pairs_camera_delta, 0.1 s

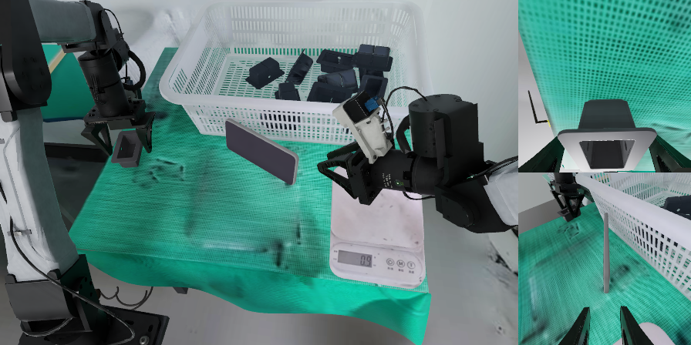R 113 -16 586, -71 -11 70, 63 -55 55, 29. L -265 -49 741, 10 80 59, 99 -7 -7, 80. Camera 565, -9 -60 -79

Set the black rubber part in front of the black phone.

R: position x=+0 y=+0 z=+0 grip=+1 | L: position x=-1 y=-4 z=-3 rotation rx=+1.0 ry=-0.3 rz=-0.3 grip=-4
